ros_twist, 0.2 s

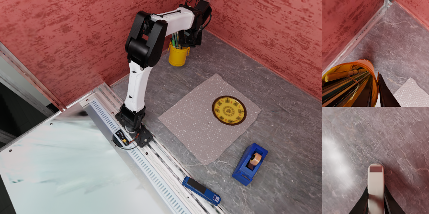R 458 -372 54, 23 43 -88, 90 -44 2, 25. L 454 423 129, 34 29 -89, 66 -75 1, 13. Camera -99 -10 738, 31 37 -87, 75 -66 -2

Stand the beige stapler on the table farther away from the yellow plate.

right_twist: {linear: {x: 0.003, y: -0.032, z: -0.080}, angular: {x: 0.01, y: 0.01, z: 0.04}}
right_gripper: {position: 0.000}
left_twist: {linear: {x: 0.068, y: -0.020, z: -0.007}, angular: {x: -0.01, y: 0.02, z: 0.70}}
left_gripper: {position: 0.000}
